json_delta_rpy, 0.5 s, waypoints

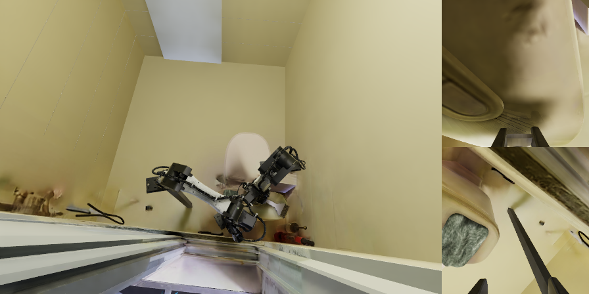R 237 -38 99, 11 -18 -98, 37 -91 21, 46. L 145 204 -94, 22 27 -94, -78 63 0, 19. Camera 296 -63 1189, -36 5 -93, 15 99 0

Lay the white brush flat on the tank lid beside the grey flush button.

{"right": {"grip": 0.50}, "left": {"position": {"x": -3.0, "y": -1.1, "z": -2.7}, "rotation": {"roll": -0.8, "pitch": 0.7, "yaw": -1.0}, "grip": 0.00}}
